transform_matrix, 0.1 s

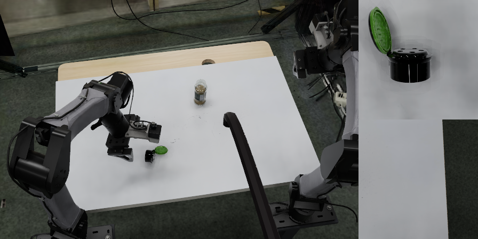R 272 -357 295, 46 0 -89, -1 -100 -1, 92. L 230 131 78, -9 -29 -95, -96 29 1, 76. Camera -343 84 1043, 56 -8 -83, -14 -99 1
right matrix: 0.886 -0.014 0.463 0.272 -0.016 -1.000 0.001 -0.357 0.463 -0.009 -0.886 0.295; gripper: 0.092
left matrix: -0.274 -0.957 -0.095 0.230 -0.912 0.290 -0.290 0.131 0.305 0.007 -0.952 0.078; gripper: 0.076

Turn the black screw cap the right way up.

left matrix: -0.288 -0.954 -0.088 0.240 -0.875 0.299 -0.381 0.101 0.389 -0.032 -0.921 0.050; gripper: 0.075
